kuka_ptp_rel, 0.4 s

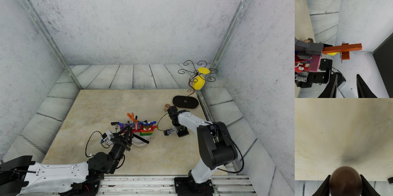R joints 14 99 58 -49 25 -85, 291 -304 44, 10 -42 -90, 99 16 3, 47. L joints -75 71 22 59 -52 -95, 208 33 259, 91 -39 11, -1 24 97, 28. Camera -55 -55 792, 66 -1 -75, -1 -100 0

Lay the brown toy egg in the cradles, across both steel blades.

R: PTP_REL {A1 0.00, A2 0.69, A3 -0.65, A4 1.36, A5 0.00, A6 0.00}
R: GRIP(42.6)
L: GRIP(27.9)
